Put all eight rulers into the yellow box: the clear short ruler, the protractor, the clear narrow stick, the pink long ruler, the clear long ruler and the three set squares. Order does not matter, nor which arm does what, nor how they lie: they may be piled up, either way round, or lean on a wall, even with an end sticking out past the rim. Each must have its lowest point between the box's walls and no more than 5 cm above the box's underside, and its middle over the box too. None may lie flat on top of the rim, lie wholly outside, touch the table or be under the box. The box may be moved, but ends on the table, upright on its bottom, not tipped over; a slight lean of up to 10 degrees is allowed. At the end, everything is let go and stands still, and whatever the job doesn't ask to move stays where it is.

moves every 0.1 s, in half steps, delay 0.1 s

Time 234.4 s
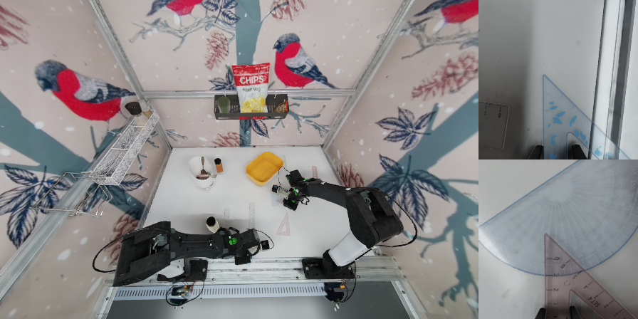C549 R566698341486599507553502585017 L515699283539592502512498401018

R503432497 L489434505501496507490
R501414504 L501420510
R500420506506502500490 L507424510504496496490
R501432501 L505436509503496497490
R503456497 L503458509
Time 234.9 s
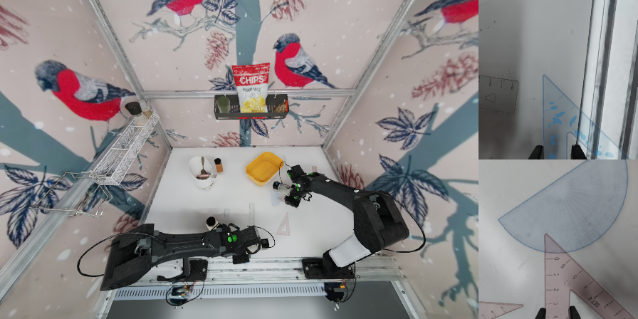C549 R566689341486599505553503585017 L512690283534594501512497401018

R503468497 L505468509503496497490
R501474501 L510474510504496493490
R500472506507500499490 L514472512506496492490
R497472508508500500490 L518472513504496490490
R498472510508500500490 L518472513504496490490
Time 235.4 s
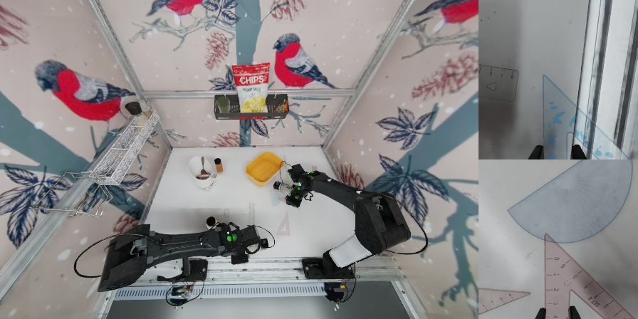C549 R566687340487599502553505585017 L511689283531595501512497401018

R498476510508502500490 L517476512504496490490
R500486508 L513482510504496493490
R501496501 L507492507
L504498504
hold
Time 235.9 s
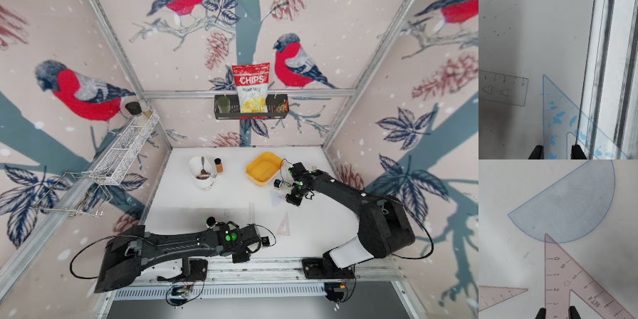C549 R566684341487599506553502585017 L513685284534594503513499401018

hold
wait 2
R491490514500510500490
R484480527500520503490
R465454564500548506490
R452442591497572508490
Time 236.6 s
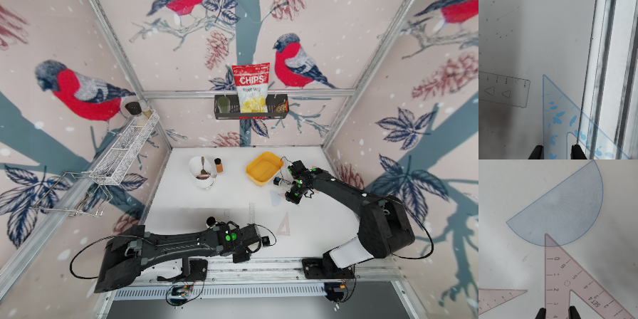C549 R564679345486599510560500580017 L513685284535594504514499401018

R437448613493596513490
R433460620488612517490
R434488622485622520490
R435512623483628522490
R437528622484628527490
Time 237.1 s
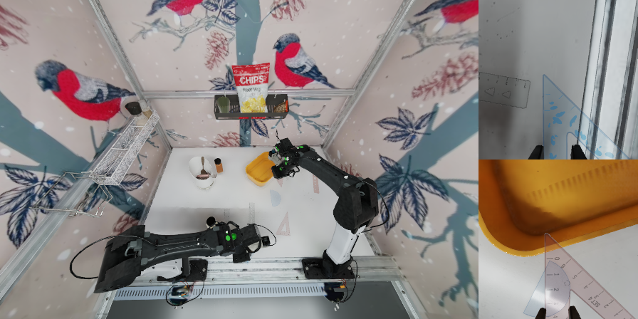C549 R550666371483596520592509537017 L513685284535594504514499401018

R437536625485628528490
R450552607488614525490
R459566590488598522490
R482596548487570512490
R495612527489546505490
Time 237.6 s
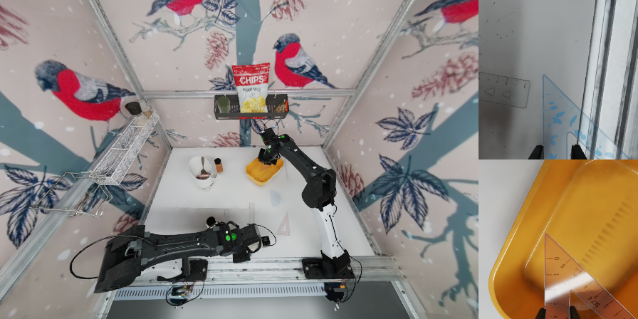C549 R537672395482594529590528467017 L513685284535594504514499401018

R504618510492526500490
R503616514497514500490
R500596517501508499490
R500574520504504499490
R500552520506504500514 L503492514500498500490
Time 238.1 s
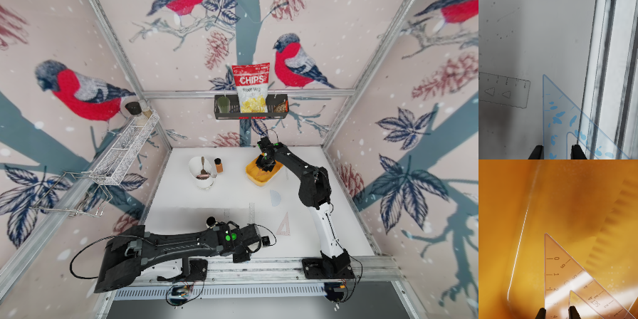C549 R538686393484595526586526457017 L513685284535594504514499401018

R501546516503502497512 L505482528500496500490
R504542510501502496510 L517452567503490500490
R505540509 L527424597504486499490
R507528507 L534418625507482496490
R507518504 L530428635507480499490
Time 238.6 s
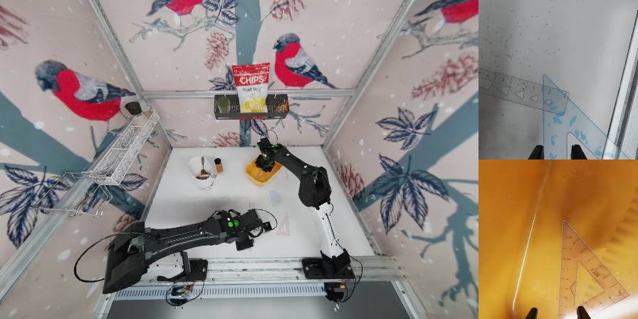C549 R537687395483594529586529457028 L516677298536593510525501403018

R518484502499498493500 L527460635504482501490
R527452502500496492500 L529480636504482501490
R568422504509488483500 L530494638504482499490
R606406503515478475500 L534496639506480497490
R654414499520470464500 L538494644507480493490
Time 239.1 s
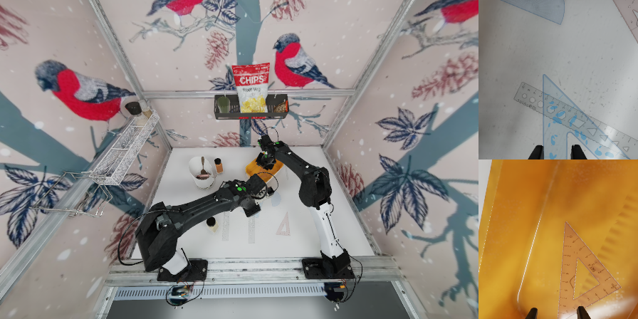C549 R539681395485594529588527460028 L522671329535592521543504410018

R685418502526464458500 L543490648510480490490
R682452505529460455500 L544490652512478489490
R664482514531458457500 L544492655513476488490
R617526521526462464500 L544492655513476485490
R580550526523468472500 L542494654514474483490
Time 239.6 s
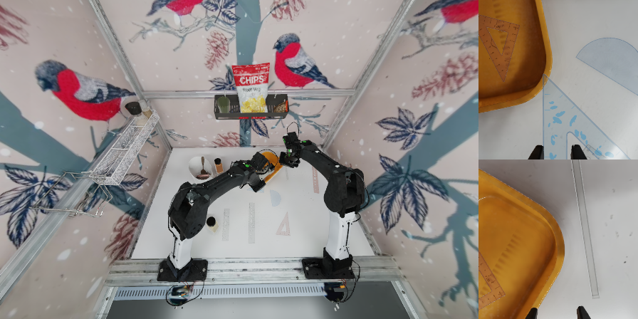C549 R573674392500593536597509477028 L530671360535588531557506418018

R536558529522476482500 L542496654515474480490
R514556529520484489500 L541500652516474479490
R506534533520490495500 L536518629513476482490
R505524531516494496500 L529536605510480485490
R505516526511496497500 L520560564504486490490
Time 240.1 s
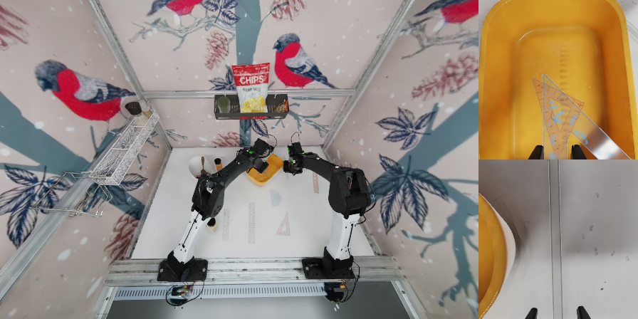C549 R579686393503591541599502489028 L537673391538580545570506429018

R507516519507498496500 L516576537501492496490
R508520509 L512578519499496499490
R510522504 L511580512496498501490
R510524502 L507570507494500503490
R510524502 L506556503496500504490
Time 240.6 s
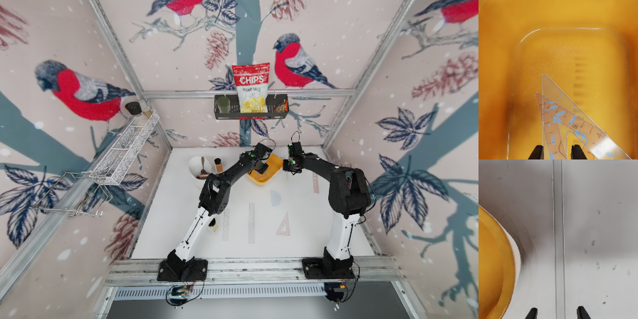C549 R579685395503589546599502489028 L538687397537581546573505432018

R508522500 L506528506499500501514
R506514500 L508504509501500499511
R501504501 L508494509503500497508
L507498507
L504506501
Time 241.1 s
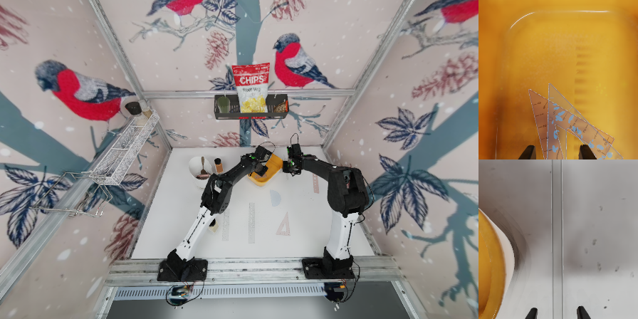C549 R579688395504589545600501491028 L538691397536582544573505432029

L504506501
L504506501
L503504503
L503492503
L503478500
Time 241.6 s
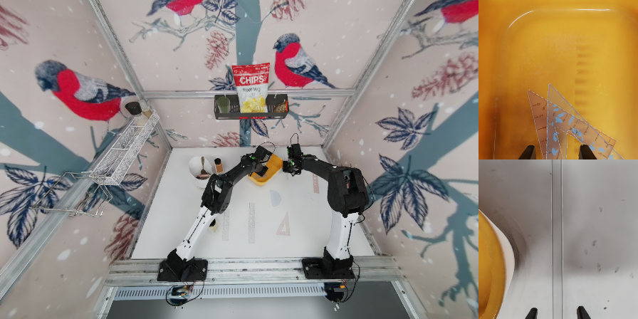C549 R580688395504589545600500491028 L538692397536582544573505432029

L500444492500498500500
L496422482499496501500
L487396443497488500526
L478372408497478500526
L469364364500468497515
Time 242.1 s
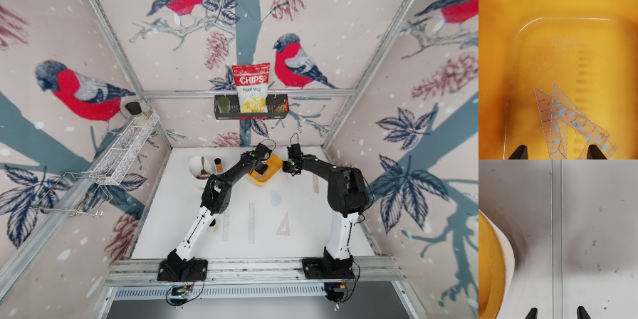C549 R580688395504589545600500491028 L535686392531585543577504436054

L475358344506462492500
L472398335507458490500
L467438345509452489500
L459492351507448490500
L455522352510446490500
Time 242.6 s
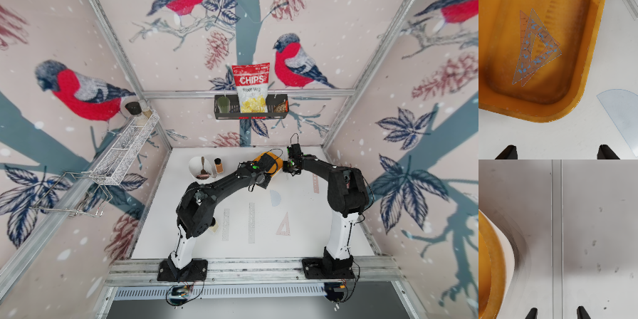C549 R580688395504589545600500491028 L530671358522585548589502454054

L455544352513444488500
L456552354516444485500
L460550366519444482500
L460548378520446481500
L468528415519454482500
